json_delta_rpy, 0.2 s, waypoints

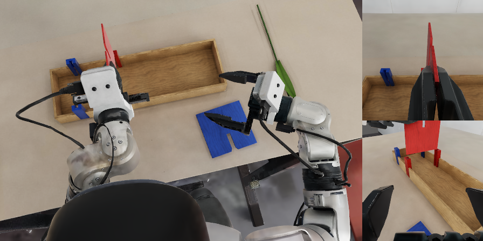R 278 -131 114, 43 88 -20, 90 -44 -2, 81. L 342 61 158, 96 6 -27, 6 -100 -1, 3. Camera 70 -32 682, 28 -4 -96, -14 -99 0

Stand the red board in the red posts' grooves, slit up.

{"right": {"position": {"x": 0.1, "y": -0.2, "z": -0.1}, "rotation": {"roll": 0.0, "pitch": 0.0, "yaw": -0.1}}, "left": {"position": {"x": 0.1, "y": 0.5, "z": -5.1}, "rotation": {"roll": -0.2, "pitch": 0.0, "yaw": 0.3}, "grip": 0.00}}
